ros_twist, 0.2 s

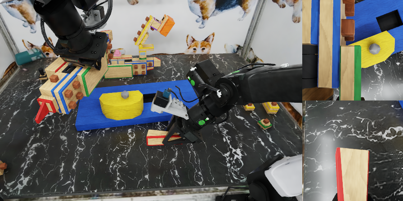R 163 -97 77, -5 69 -72, 98 -12 -18, 24. L 271 83 247, 46 -12 -88, -28 -96 -1, 16. Camera -158 -35 505, 74 -4 -67, -6 -100 0

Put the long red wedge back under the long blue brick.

right_twist: {linear: {x: 0.003, y: 0.033, z: 0.042}, angular: {x: -0.10, y: 0.58, z: -0.39}}
right_gripper: {position: 0.000}
left_twist: {linear: {x: 0.000, y: 0.000, z: 0.000}, angular: {x: 0.00, y: 0.00, z: 0.00}}
left_gripper: {position: 0.000}
